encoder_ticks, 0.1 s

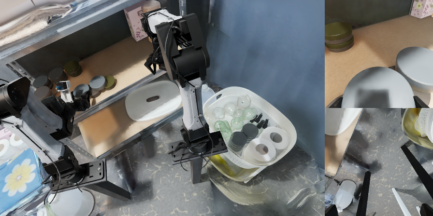R joints 8 102 80 -72 -4 47, 304 -179 445, -7 6 -100, -64 -77 0, 94. L joints 7 108 13 78 21 6, 365 217 393, 93 -24 -29, -25 -97 1, 77. Camera -242 -147 1046, 54 1 -84, -19 -97 -14
2135,3207,2956,1232,2007,2585,94,2133,3282,2194,2933,2290,2118,77

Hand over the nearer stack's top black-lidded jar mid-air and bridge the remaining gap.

2135,3207,2956,1232,2007,2585,95,2133,3281,2193,2927,2291,2119,92
